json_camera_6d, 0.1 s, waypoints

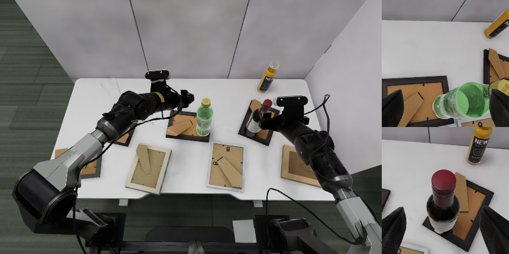R 271 -44 670, -7 -40 91, 100 -9 4, 69. L -36 -99 695, 46 -19 87, 89 5 -46, 80. Camera 848, -1 -44 -90
{"right": {"position": [0.271, -0.044, 0.670], "rotation": [-0.064, -0.913, -0.403, 0.996, -0.086, 0.036], "gripper": 0.069}, "left": {"position": [-0.036, -0.099, 0.695], "rotation": [-0.047, -0.980, -0.191, 0.886, 0.048, -0.460], "gripper": 0.080}}

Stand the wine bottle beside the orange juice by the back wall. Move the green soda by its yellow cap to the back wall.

{"right": {"position": [0.271, -0.044, 0.671], "rotation": [-0.062, -0.914, -0.402, 0.996, -0.084, 0.037], "gripper": 0.070}, "left": {"position": [-0.023, -0.093, 0.678], "rotation": [0.060, -0.956, -0.288, 0.874, 0.190, -0.447], "gripper": 0.079}}
